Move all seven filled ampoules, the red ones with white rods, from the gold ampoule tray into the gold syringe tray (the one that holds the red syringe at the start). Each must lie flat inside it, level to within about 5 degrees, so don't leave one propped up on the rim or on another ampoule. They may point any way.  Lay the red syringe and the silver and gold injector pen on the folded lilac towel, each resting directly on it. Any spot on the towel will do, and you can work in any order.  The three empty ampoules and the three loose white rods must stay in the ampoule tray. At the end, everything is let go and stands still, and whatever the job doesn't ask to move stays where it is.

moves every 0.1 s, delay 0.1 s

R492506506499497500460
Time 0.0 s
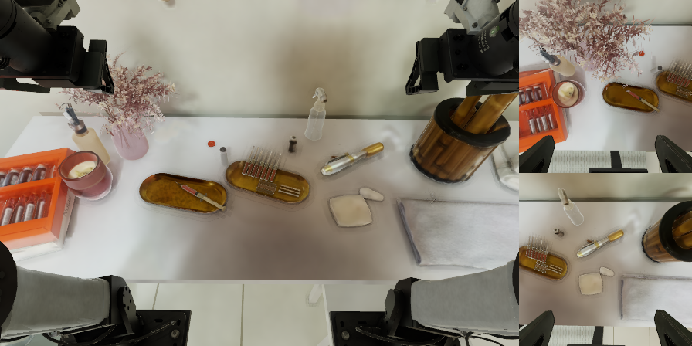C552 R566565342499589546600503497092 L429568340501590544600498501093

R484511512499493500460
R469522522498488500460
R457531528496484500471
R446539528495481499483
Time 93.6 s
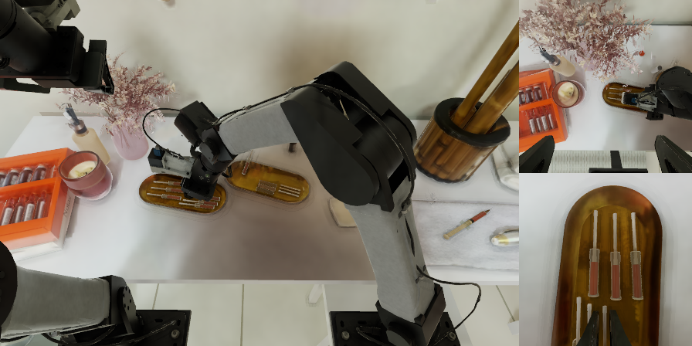C552 R458640342452587506517502599008 L429568340501590544600498501092

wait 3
R499490502501500502500
R497481503503500504500
R495470504505500506500
R494460505506500507500
R508454505503510502500
R522454504500520496500
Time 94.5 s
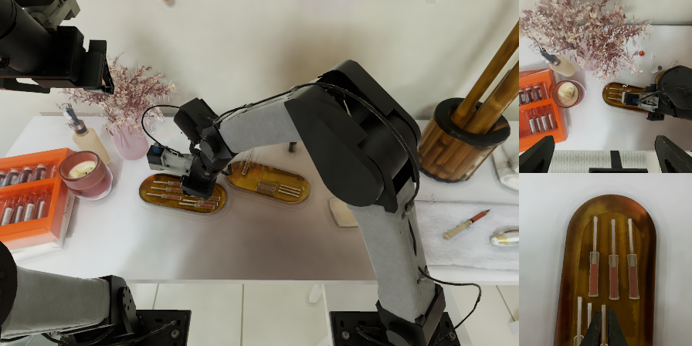C552 R458635341451587507517502599008 L429568340501590544600498501092

R537460515499538491500
R545465527501552488500
R545468544507562491500
R543468558513568494500
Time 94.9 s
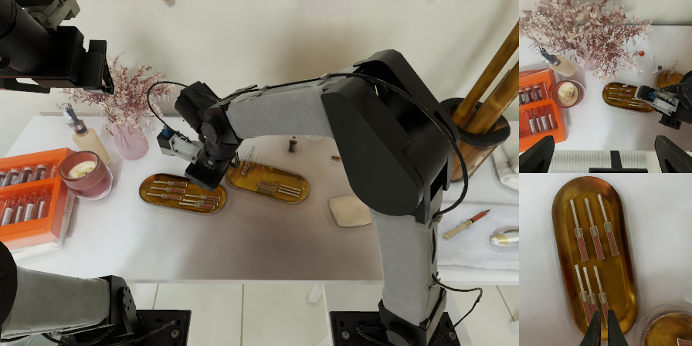C552 R469628344469593518552501585008 L429568340501590544600498501092

R541467566519570500500
R540467569522571503500
R541476564524570506500
R542484560526570507500
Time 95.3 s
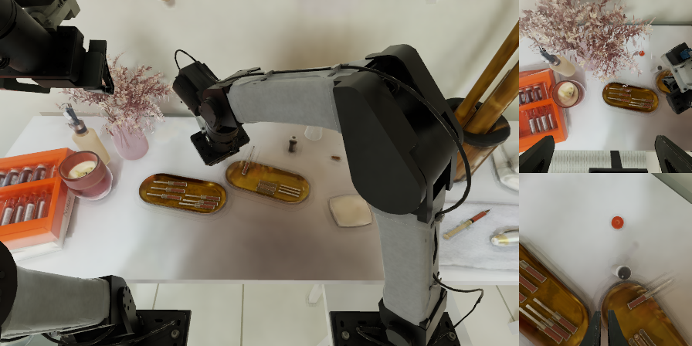C552 R476618364490587548593490536008 L429568340501590544600498501092

R545503547525566506500
R546512538525562505500
R543520523520549501500
R539523512516537498500
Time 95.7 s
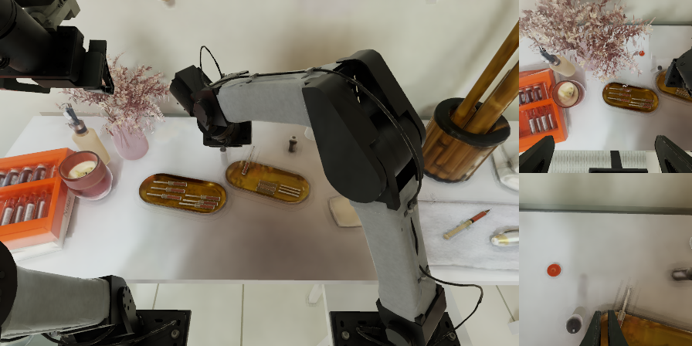C552 R486624376520577561597491479008 L429568340501590544600498501092

R530519505511524496500
R522516502508515495500
R518514501505509495500
R515514500503507495500
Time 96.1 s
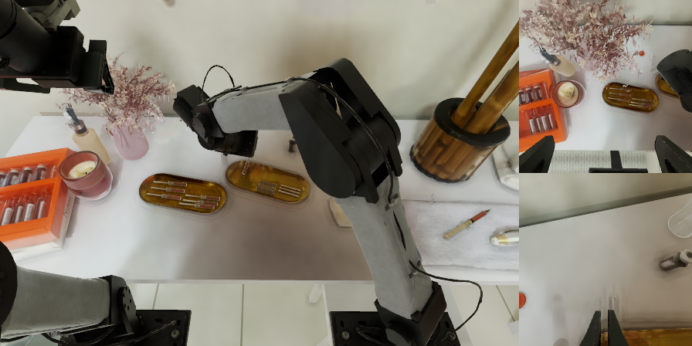C552 R491629377531573561593492463008 L429568340501590544600498501092

R513511500503505495500
R513509500503505496500
R513505500503504496500
R513505499503504496500
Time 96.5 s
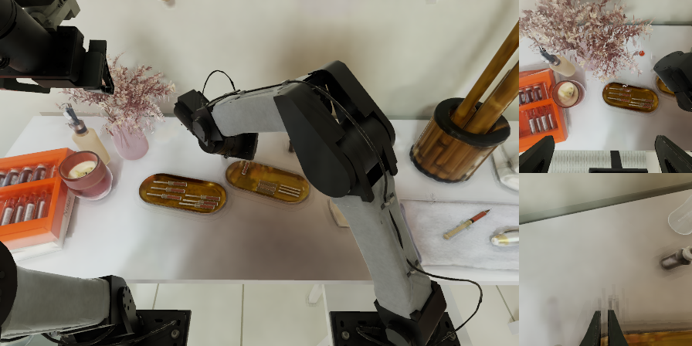C552 R491631377532573561592491462008 L429568340501590544600498501092

R513505499502504496500
R513504500502504496500
R510503500502504496500
R508503500501503497500
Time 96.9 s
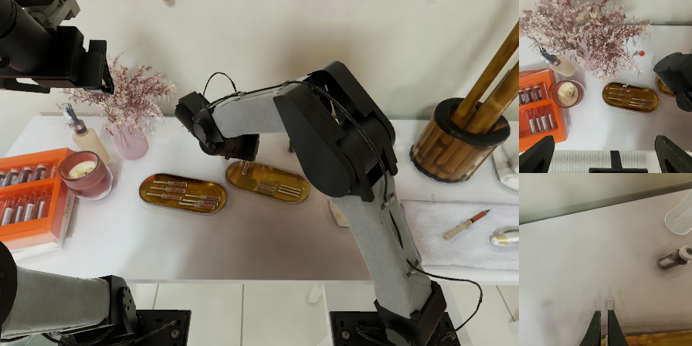C552 R493632377535571561591490460008 L429568340501590544600498501092

R505503499
R503502499
hold
hold
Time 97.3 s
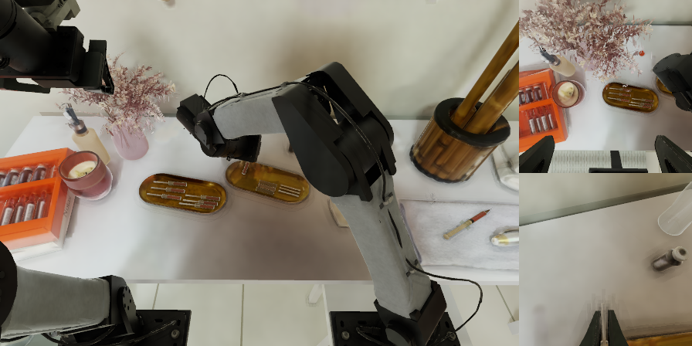C552 R494632377537570561590489458008 L429568340501590544600498501092

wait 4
R499502501500499499500
R498504501500498499500
R499507501499498498500
R499509501498498497500
